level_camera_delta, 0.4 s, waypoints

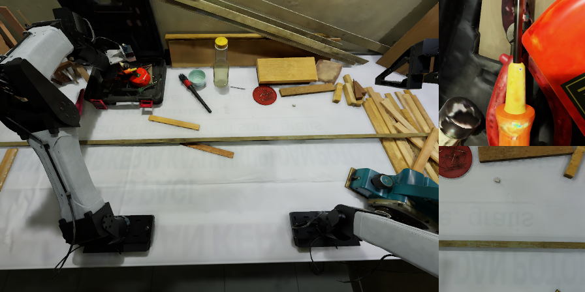R 362 217 225, 0 88 48, 100 -1 3, 95. L -411 476 521, 11 89 45, 40 37 -84, 20. Camera 539, 0 93 36, 100 0 0

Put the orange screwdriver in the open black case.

R485517518501494500440 L501495501500500500516
